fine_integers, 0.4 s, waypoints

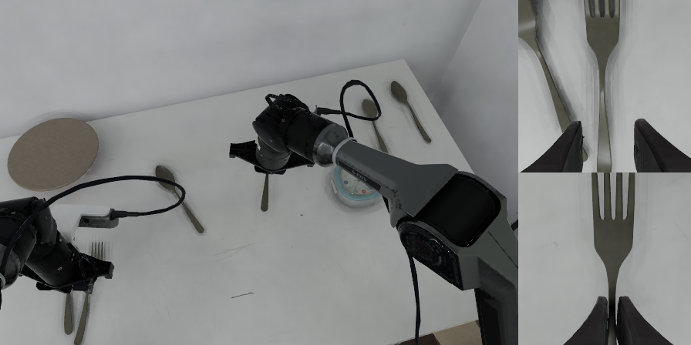R 435 -81 77, 28 0 -96, -33 -94 -9, 4. L 300 273 64, -4 2 -100, -27 -96 -1, 27. Camera 13 44 770, 51 -13 -85, -25 -97 0
43493,-8103,7692,-30220,5269,-4280,423,29997,27342,6372,-30966,4275,596,2737

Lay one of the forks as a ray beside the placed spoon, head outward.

43299,-4333,6604,-28893,9613,-4351,0,29578,27391,6172,-31060,4481,674,2718
